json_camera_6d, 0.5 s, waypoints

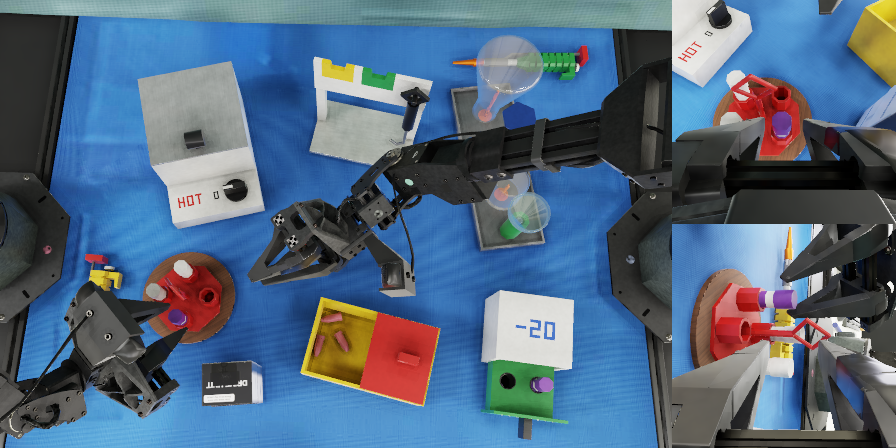R -85 64 725, -79 61 13, -33 -23 -92, 26. L -204 119 745, 55 -28 79, 67 71 -21, 33. Camera 819, 1 -27 -96
{"right": {"position": [-0.085, 0.064, 0.725], "rotation": [0.526, 0.762, -0.378, -0.328, -0.229, -0.917], "gripper": 0.026}, "left": {"position": [-0.204, 0.119, 0.745], "rotation": [0.503, -0.641, -0.580, 0.669, 0.713, -0.208], "gripper": 0.033}}

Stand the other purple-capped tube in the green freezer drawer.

{"right": {"position": [-0.085, 0.064, 0.725], "rotation": [0.525, 0.763, -0.377, -0.326, -0.229, -0.917], "gripper": 0.026}, "left": {"position": [-0.202, 0.117, 0.750], "rotation": [0.505, -0.639, -0.580, 0.674, 0.712, -0.197], "gripper": 0.033}}
